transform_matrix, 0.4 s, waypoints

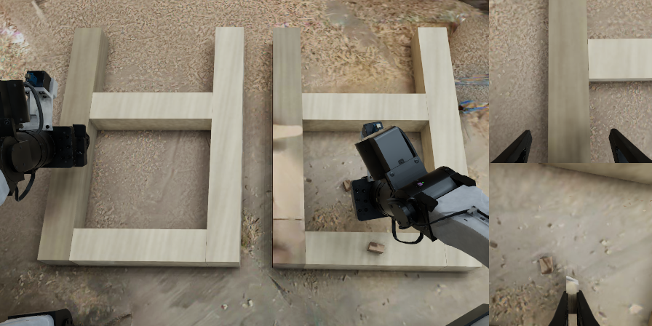R 254 -195 38, 33 5 -94, 16 -99 0, 10. L 335 337 92, 49 0 -87, -2 -100 -1, 78. Camera -1 -1 859, 36 3 -93, 0 -100 -3
right matrix: 0.929 0.161 0.332 0.254 0.152 -0.987 0.054 -0.195 0.336 0.000 -0.942 0.038; gripper: 0.010
left matrix: 0.869 -0.018 0.494 0.335 -0.019 -1.000 -0.004 0.337 0.494 -0.006 -0.869 0.092; gripper: 0.078

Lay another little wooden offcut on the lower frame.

right matrix: 0.929 0.172 0.329 0.251 0.161 -0.985 0.061 -0.197 0.334 -0.003 -0.942 0.065; gripper: 0.005
left matrix: 0.872 -0.022 0.488 0.335 -0.018 -1.000 -0.013 0.336 0.488 0.003 -0.873 0.092
